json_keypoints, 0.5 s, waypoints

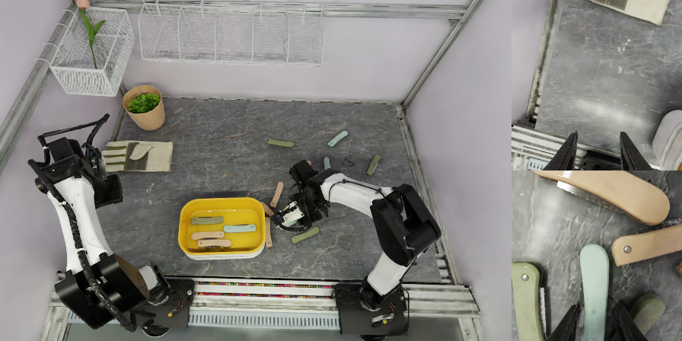R 234 -102 17, -8 21 -97, 89 45 2, 37. L 215 427 192, 23 8 -97, 31 -95 0, 40. Camera -96 43 936, 48 -1 -88, 2 -100 2
{"right": {"points": [244.3, -127.1, 134.4, 208.6, -115.3, 16.9, 259.6, -89.6, 17.9]}, "left": {"points": [187.2, 417.8, 308.6, 224.4, 398.4, 192.3, 205.7, 455.4, 192.2]}}

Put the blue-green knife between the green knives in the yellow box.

{"right": {"points": [240.8, -129.8, 135.3, 218.2, -114.1, 17.8, 240.3, -103.4, 17.6]}, "left": {"points": [187.1, 417.6, 308.8, 224.3, 398.5, 192.5, 205.7, 455.1, 192.5]}}
